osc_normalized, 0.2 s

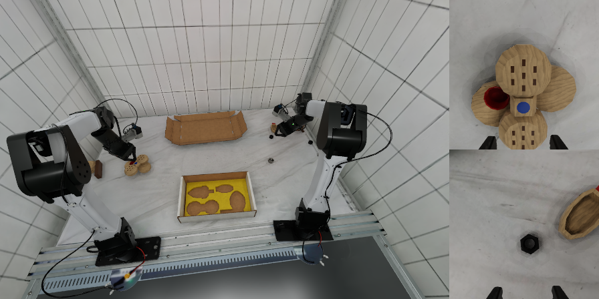R 452 -350 70, 42 30 -86, 53 -85 -4, 37. L 347 352 91, 16 -11 -98, -54 -84 1, 39. Camera -164 -1 675, 66 -7 -75, -11 -99 0

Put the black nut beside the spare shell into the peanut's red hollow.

[0.001, -0.001, 0.003, 0.000, 0.000, 0.000, 0.18, -0.001, 0.000, 0.002, 0.000, 0.000, 0.000, 0.18]
